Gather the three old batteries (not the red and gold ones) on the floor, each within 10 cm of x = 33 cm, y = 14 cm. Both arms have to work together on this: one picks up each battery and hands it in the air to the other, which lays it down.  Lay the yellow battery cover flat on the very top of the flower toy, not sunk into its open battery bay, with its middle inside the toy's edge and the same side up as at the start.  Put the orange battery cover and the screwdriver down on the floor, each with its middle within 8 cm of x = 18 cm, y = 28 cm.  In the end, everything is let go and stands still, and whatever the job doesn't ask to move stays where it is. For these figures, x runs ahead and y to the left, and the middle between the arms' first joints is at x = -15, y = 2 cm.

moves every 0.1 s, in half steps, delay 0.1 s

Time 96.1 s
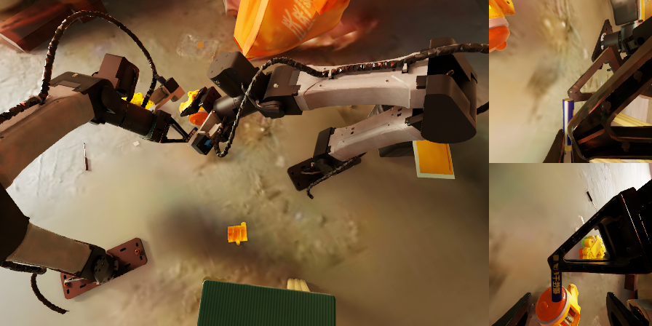C571 R468641322422562499443429541071 L462645317575566492559428463008

R589512423478482458500 L380518613522456564493
R592534393472472444500 L377526638523454571493
R585560366467460431500 L381536653523456576493
R587574358466456423500 L379550657520454577493
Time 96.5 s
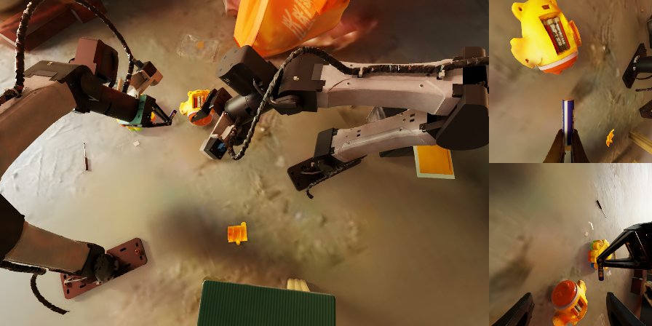C571 R477637313429570491433437540071 L448646331558581511580447471008

R582580360471454422500 L380556660520454574493
R580576363475454423500 L379552661523452571493
R573570369480456430500 L382550660524454565493
R568568375485456435500 L384550657525454559493
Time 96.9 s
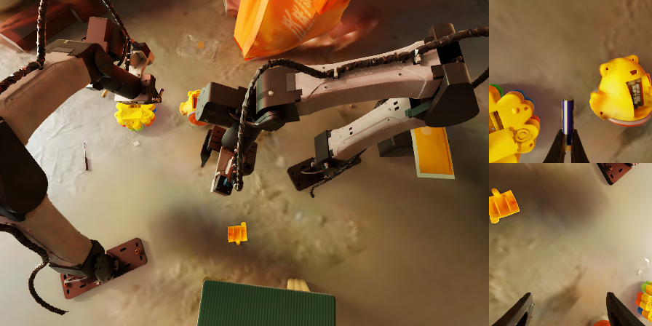C571 R484646292460586469409467524071 L436656352528593524596475485008

R561566388488460443500 L394552640523462549493
R554562397491464449500 L405552623518466540493
R549556417494472462500 L421548593515474529493
R543552430495476469500 L435542575514480522493
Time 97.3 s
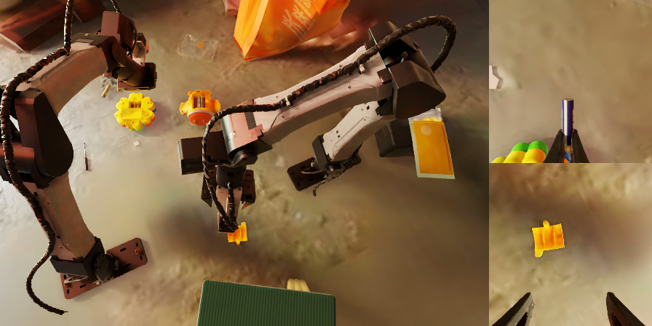C571 R489656275489592462401490504071 L426667371508594532600493498008

R538546450495482478500 L449528551511486519493
R530544461495486482500 L457516539510490516493
R526536475495492487500 L463508531511492514493
R528532485495494487500 L465508527511492514493
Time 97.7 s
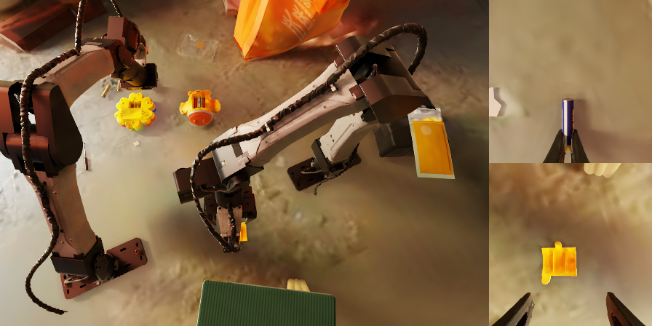C571 R490662267498592461400495494071 L423674375504594534600495502008

R532528493496496485500 L464508523506492514493
R538526496498498481500 L463512516505492513493
R541526498499498479500 L463512511502492514493
R543524499497498479500 L463508511502492514493
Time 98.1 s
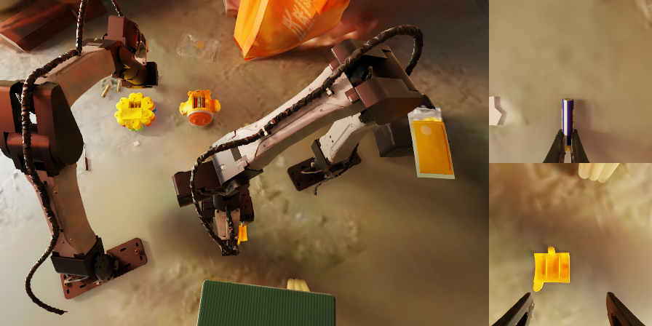C571 R488662266495592460401492494071 L424674377504593537600495502008

R543524499499496479500 L464508509502492514493
R545524500499496479500 L464508509502492514493
R545524500499496479500 L464508509502492514493
R545524500499496479500 L464508509502492514493
R545524500499496479500 L464508509502492514493
R545524500499496479500 L467508508503492512493
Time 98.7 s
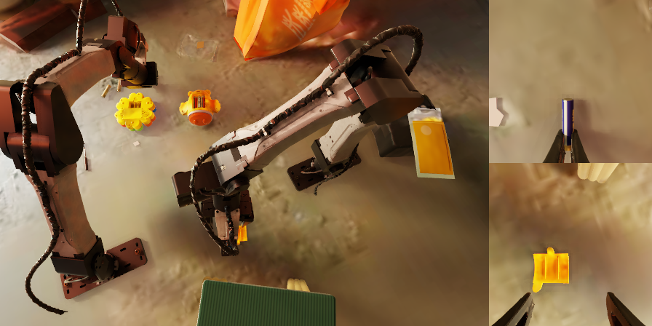C571 R489663266496592460400492494071 L423674378503593537600496502008

R539520501498498481500 L473508505499494511493
R529512501500498487500 L481508502499496506493
R517504502500498491500 L489508499497498505493
R509500500 L490508497
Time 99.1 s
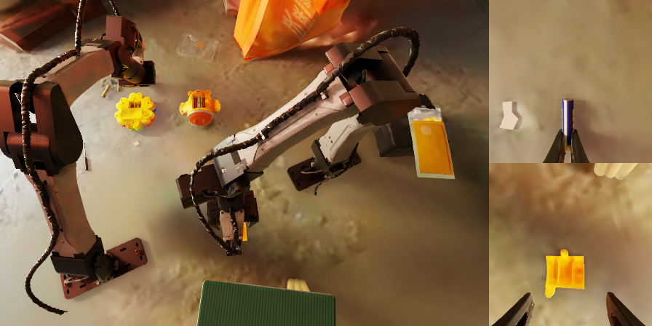C571 R492665266502591459400499493071 L420674379499592539600499504008

R508502502 L490508497
R506500501 L492508498
R504498500 L492508498
R504498500 L492508498
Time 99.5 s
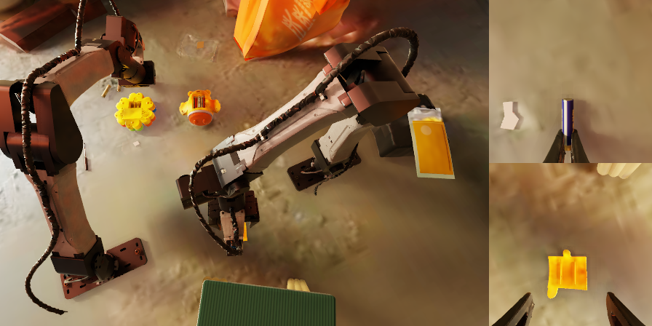C571 R493665266503591459400500493071 L420674379499592539600500504008

R504498500 L493508496
R504498500 L493508496
R504498500 L494508495
L494506495
L494508495
